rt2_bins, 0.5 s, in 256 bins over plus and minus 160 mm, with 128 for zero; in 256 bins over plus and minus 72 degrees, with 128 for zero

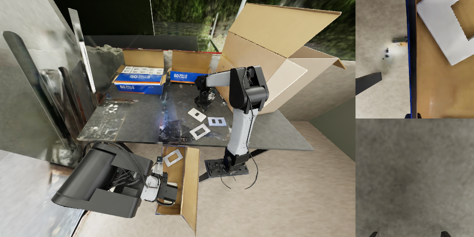R 395 -238 20, 9 -15 -99, -85 -53 0, 53. L 8 71 -124, 42 -4 -91, -14 -99 -2, 4. Camera -86 -3 559, 59 -8 -80, -8 -100 4

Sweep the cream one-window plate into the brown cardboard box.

0 128 128 128 128 128 128 113 128 128 128 128 128 128 255
